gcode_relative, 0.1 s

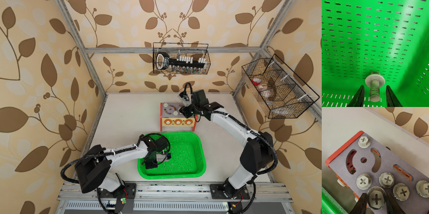R 414 -65 203, 54 45 -71, 64 -77 -1, 30. L 137 125 39, 0 1 -100, -99 -17 0, 34. Camera -112 57 875, 63 2 -77, 1 -100 -1

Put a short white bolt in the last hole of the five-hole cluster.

T1 G91 G1 X0.0 Y0.0 Z0.0 A0.0 B0.0 C0.0 S0.0
T2 G91 G1 X0.4 Y-0.3 Z0.1 A-0.1 B-0.2 C-0.1 S30.0
